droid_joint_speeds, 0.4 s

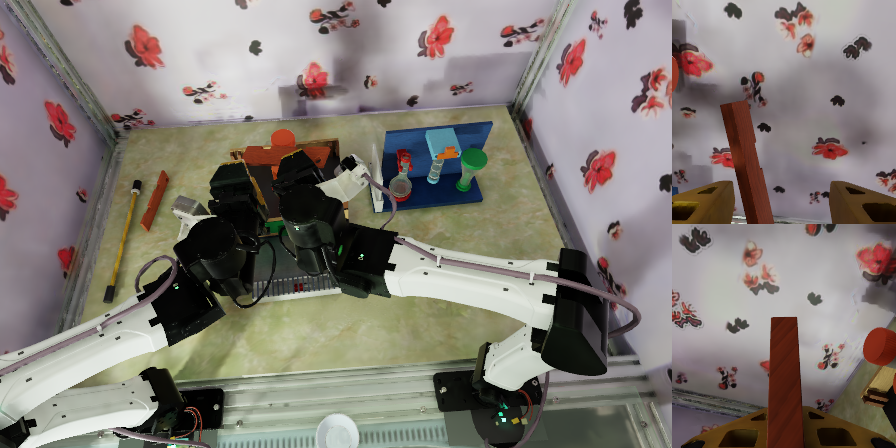R joints 65 87 72 10 58 75, 307 21 351, 99 12 -7, -2 -35 -94, 7. L joints -59 62 48 17 -56 -97, 287 107 347, 100 -4 1, 0 15 99, 42. Camera -117 -19 841, 52 -2 -85, -7 -100 -2

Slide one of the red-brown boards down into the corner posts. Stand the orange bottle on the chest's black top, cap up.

[0.02, 0.04, 0.02, 0.00, 0.00, 0.03, 1.00, -0.01, 0.00, 0.00, 0.01, -0.01, 0.00, 0.55]
